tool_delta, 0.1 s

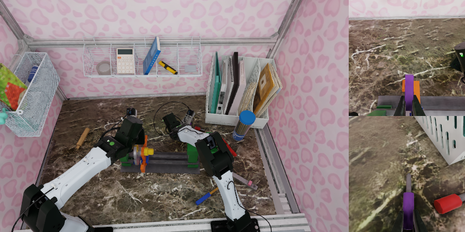R 75 965 601, 37 67 64, 86 1 -51, 14. L -167 767 461, 4 67 74, 100 -3 -3, 9. Camera 979, 0 82 57, 100 0 0

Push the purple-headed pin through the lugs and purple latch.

R505501494500500500486 L500500500500500500491
